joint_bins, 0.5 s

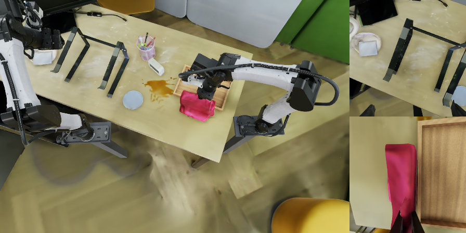R joints 61 87 66 -58 -9 -2, 120 -123 116, -5 25 -97, 90 -41 -15, 9. L joints 12 77 98 -83 6 11, 277 444 310, 49 0 -87, 0 -100 0, 92. Camera -241 -4 986, 30 0 -95, -4 -100 -1

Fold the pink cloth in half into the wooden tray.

86 146 136 132 126 86 0 128 128 128 128 128 128 255
